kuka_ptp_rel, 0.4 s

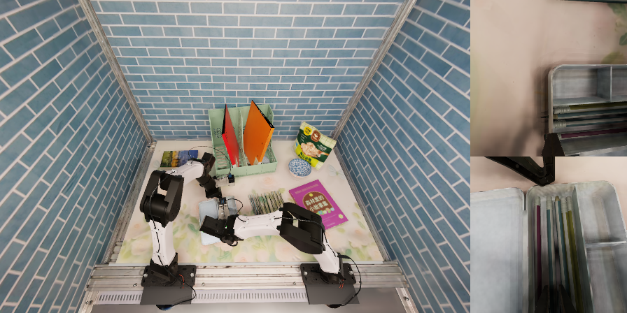R joints 74 123 79 -27 36 59, 220 100 20, 62 9 -78, 14 -99 0, 9. L joints -18 114 76 -49 25 58, 328 123 39, -9 -42 -90, -96 -20 19, 0. Camera -123 64 885, 64 -2 -77, -1 -100 1

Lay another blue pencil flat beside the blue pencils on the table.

R: PTP_REL {A1 0.54, A2 -0.56, A3 -0.52, A4 -0.61, A5 -0.26, A6 0.80}
R: GRIP(0.0)
